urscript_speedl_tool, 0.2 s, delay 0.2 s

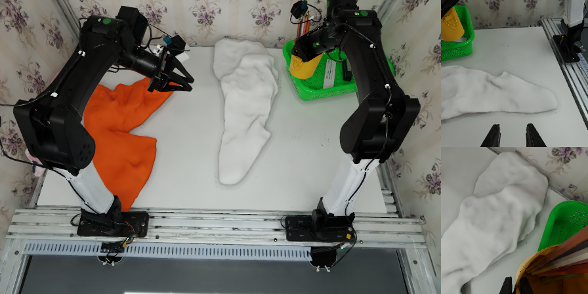R 237 591 630, -33 79 52, 81 -4 58, 6. L -77 548 464, 86 50 -10, -11 -1 -99, 22. Camera 839, 1 89 45, 100 -1 0

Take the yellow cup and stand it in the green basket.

speedl(in_tool([0.042, 0.127, 0.051, -0.27, 0.03, 0.30]), a=5) # right
rq_move(255) # right
speedl(in_tool([0.000, 0.000, 0.000, 0.00, 0.00, 0.00]), a=5) # left
rq_move(189) # left
